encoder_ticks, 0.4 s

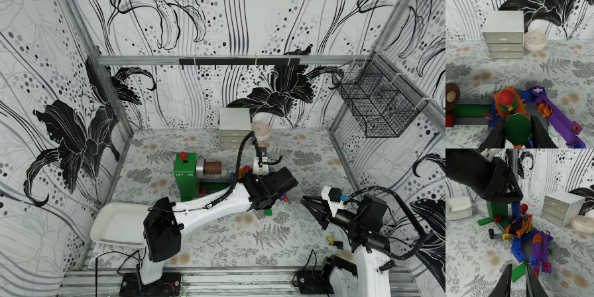R joints -25 36 25 -30 -75 -40, 203 -225 214, 60 78 -16, 79 -61 1, 18. L joints -65 111 101 -48 -46 -50, 309 -65 234, 84 -2 -54, -2 -100 0, 25. Camera -125 60 884, 64 -1 -77, -1 -100 0
1759,2452,2330,1710,1195,1598,18,1313,3306,3200,1501,1519,1482,25

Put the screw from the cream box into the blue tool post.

1759,2452,2330,1710,1195,1598,17,1375,3186,3004,1773,1745,1778,9
